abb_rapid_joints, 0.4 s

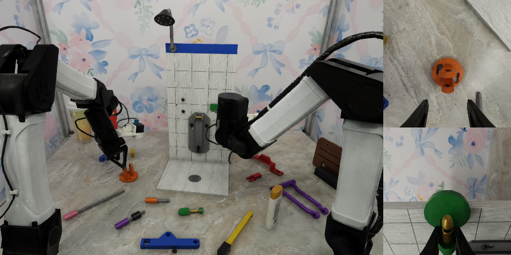R joints 42 96 45 52 53 90, 403 -121 228, 98 -20 0, 0 1 -100, 19. L joints -6 102 74 -51 12 48, 358 234 75, 15 -22 -96, -82 -57 1, 49. Camera -317 18 484, 92 -2 -40, -2 -100 1
T_ROB_R: MoveAbsJ [41.7,96.1,44.7,52.5,53.4,89.6], vmax, fine, tool0;
T_ROB_R: g_MoveTo 18.9;
T_ROB_L: MoveAbsJ [-6.0,102.3,73.6,-50.9,11.7,47.5], vmax, fine, tool0;
T_ROB_L: g_MoveTo 48.8;

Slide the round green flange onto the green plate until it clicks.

T_ROB_R: MoveAbsJ [42.8,97.4,46.2,52.9,52.3,88.8], vmax, fine, tool0;
T_ROB_R: g_MoveTo 5.4;
T_ROB_L: g_MoveTo 49.0;
